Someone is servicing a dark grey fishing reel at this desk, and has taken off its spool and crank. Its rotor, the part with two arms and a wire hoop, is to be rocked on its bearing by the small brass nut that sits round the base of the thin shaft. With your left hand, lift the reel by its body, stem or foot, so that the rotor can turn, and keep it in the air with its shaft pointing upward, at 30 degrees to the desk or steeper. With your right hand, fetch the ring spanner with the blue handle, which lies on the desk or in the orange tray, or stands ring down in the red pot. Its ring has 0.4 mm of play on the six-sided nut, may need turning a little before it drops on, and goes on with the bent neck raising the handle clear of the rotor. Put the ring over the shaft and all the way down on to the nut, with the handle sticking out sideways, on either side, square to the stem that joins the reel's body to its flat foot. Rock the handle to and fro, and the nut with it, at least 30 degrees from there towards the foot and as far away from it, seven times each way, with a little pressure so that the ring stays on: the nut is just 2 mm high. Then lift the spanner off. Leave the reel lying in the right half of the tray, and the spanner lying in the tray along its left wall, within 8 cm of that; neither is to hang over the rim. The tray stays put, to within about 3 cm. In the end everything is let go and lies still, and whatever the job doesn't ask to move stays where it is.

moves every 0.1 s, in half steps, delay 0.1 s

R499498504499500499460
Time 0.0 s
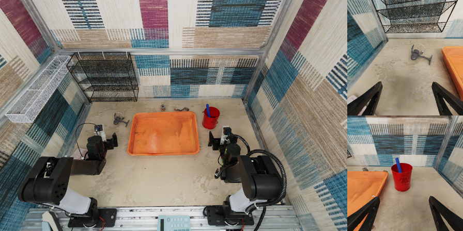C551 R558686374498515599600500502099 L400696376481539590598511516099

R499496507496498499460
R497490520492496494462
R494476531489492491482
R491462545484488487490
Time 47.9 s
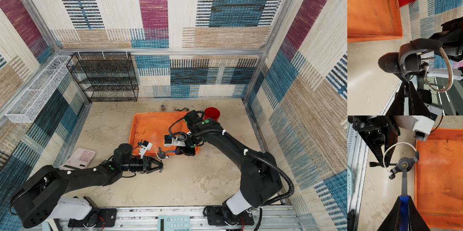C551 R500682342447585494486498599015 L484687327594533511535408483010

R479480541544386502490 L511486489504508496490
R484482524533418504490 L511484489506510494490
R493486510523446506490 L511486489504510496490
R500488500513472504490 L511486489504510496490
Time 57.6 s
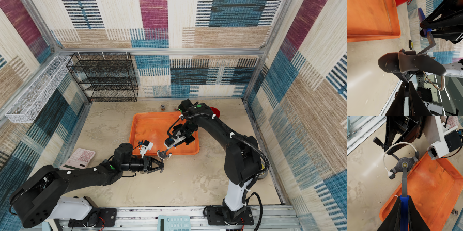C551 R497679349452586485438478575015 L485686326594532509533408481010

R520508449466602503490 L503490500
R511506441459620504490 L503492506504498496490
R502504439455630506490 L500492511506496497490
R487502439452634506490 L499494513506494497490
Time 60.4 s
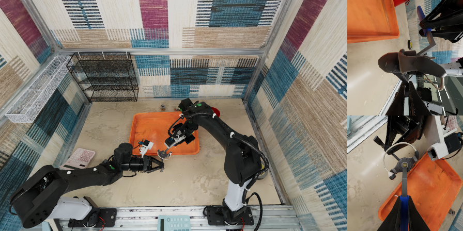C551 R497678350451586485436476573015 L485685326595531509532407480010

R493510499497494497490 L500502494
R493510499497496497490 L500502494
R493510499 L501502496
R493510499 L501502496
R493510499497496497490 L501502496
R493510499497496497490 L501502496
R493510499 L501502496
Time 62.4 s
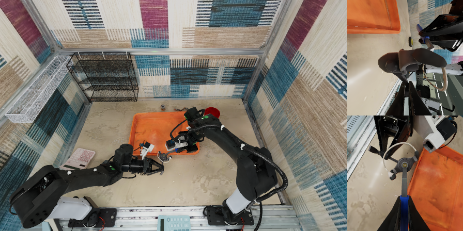C551 R501681341445584495469486594015 L485686324595532505532407482010

R490498442455634508490 L500492517507494499490
R480496443453634510490 L500492517507494499490
R473496450456622513490 L500492517507494499490
R468494459460612514490 L500492517507494499490
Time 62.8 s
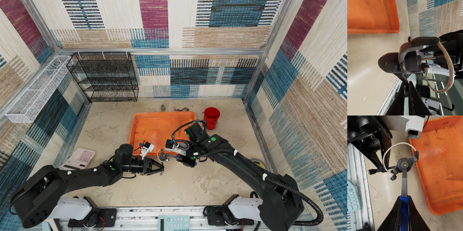C551 R501681332447584513523499597015 L485686323595532504532407482010

R473496476470580513490 L500492517507494499490
R482496487479554513490 L500492514507496499490
R490498496487528510490 L500492511506498497490
R496500499493510507490 L501492507
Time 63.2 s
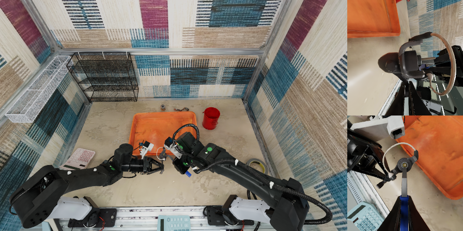C551 R497680327453585524563513576015 L485686325595532507533407481010

R508504511503478503490 L501494501
R518508521511452500490 L503496500
R521508535521418499490 L503496500
R521510547530394493490
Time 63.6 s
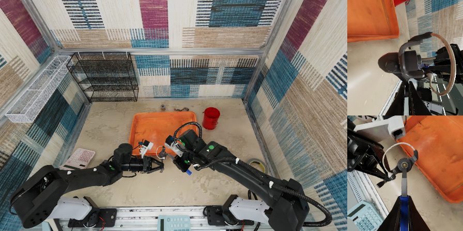C551 R498680329448583521555514582015 L485685326595531509532407480010

R514508557537376492490 L503500494
R508504559542366492490 L504500490497506500490
R497500557545362494490 L506498486497508500490
R490496552547362496490 L507496482497512497490
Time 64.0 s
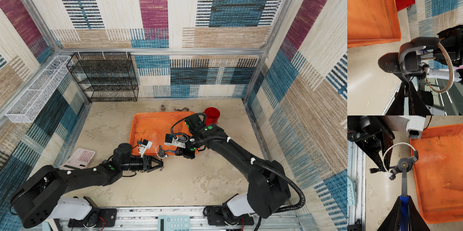C551 R500680340444583502503500600015 L484686328594532513534408481010

R484492541542376497490 L507496479497512497490
R482492532538388499490 L509496477497514497490
R487496513525420500490 L509496475497514497490
R493498499517448500490 L510496476496514499490
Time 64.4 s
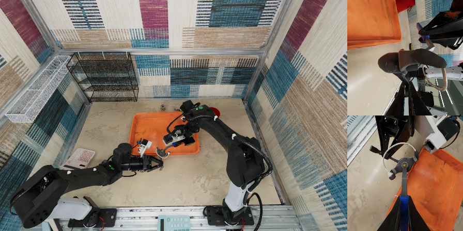C551 R497679350449585487448482583015 L484686329594532514534408480010

R500502489507474499490 L507498476496514499490
R503504489501490499490 L507498479497512500490
R510508479492520500490 L506500483497510500490
R518512468482546501490 L506500486497508500490
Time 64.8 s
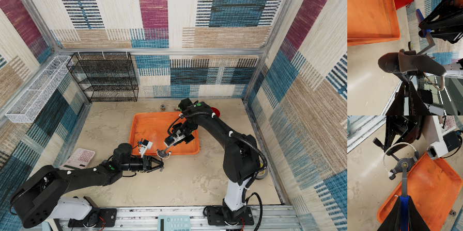C551 R496679350450585485438477575015 L484686327594531511533408480010

R526512449472580503490 L506498489499508499490
R526508443465602504490 L506494494
R516508436459620504490 L503494500
R507506434453632504490 L501496504
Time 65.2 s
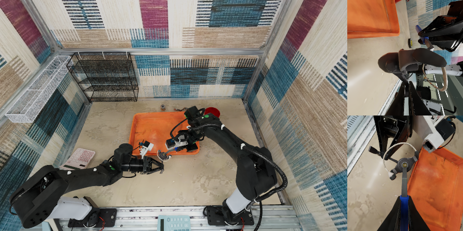C551 R500680344445583493462482591015 L485686325595531507532407481010

R493504434452634506490 L501496507
R483502435449634508490 L501496507
R475500443452622511490 L500496508
R472500452455612514490 L500498508
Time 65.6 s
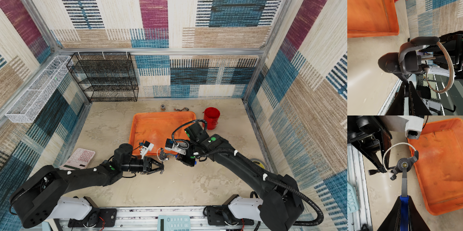C551 R500680332448584517530500595015 L485686325595531506531407481010

R476500467465580513490 L501498507
R483502480475554511490 L501496507
R493504490484526510490 L501496504
R499504496492510506490 L503496503
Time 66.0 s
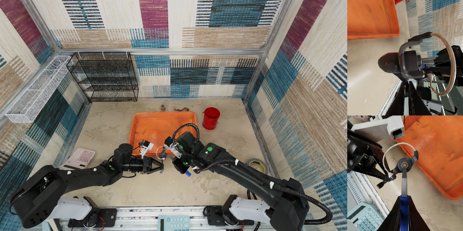C551 R497680327453585525563513576015 L485686325595531508532407481010

R508506509503478503490
R517510520511452500490
R521510535520418497490
R521512547528394494490
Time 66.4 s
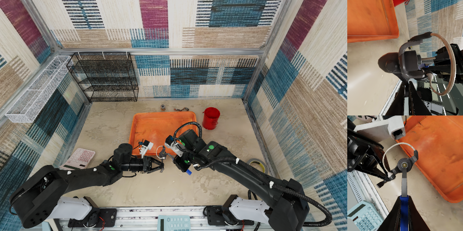C551 R498679329450584522559514579015 L485685326595530509532407479010

R514510557537376492490 L501502493
R508506559542364492490 L503500489497506500490
R497500557547362493490 L506498486497508500490
R489494554547364496490 L507496484499510499490
